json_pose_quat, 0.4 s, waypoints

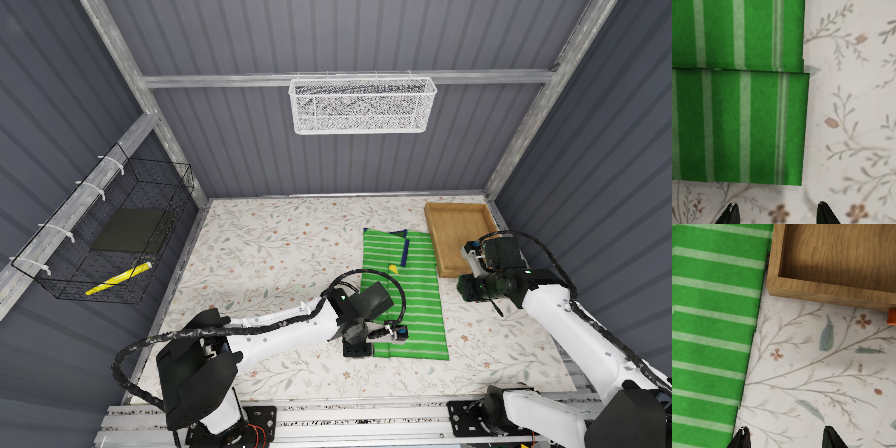R 284 -298 104, 42 3 -90, 8 -100 0, 36. L 157 -13 68, 2 -28 -96, -100 6 -3, 40. Camera -54 60 794, 64 -1 -77, -2 -100 -1
{"right": {"position": [0.284, -0.298, 0.104], "rotation": [0.008, -0.975, -0.040, -0.218], "gripper": 0.036}, "left": {"position": [0.157, -0.013, 0.068], "rotation": [0.092, 0.678, -0.721, 0.109], "gripper": 0.040}}

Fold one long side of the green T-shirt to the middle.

{"right": {"position": [0.284, -0.298, 0.105], "rotation": [0.008, -0.976, -0.038, -0.216], "gripper": 0.038}, "left": {"position": [0.146, -0.019, 0.064], "rotation": [0.098, 0.668, -0.731, 0.094]}}
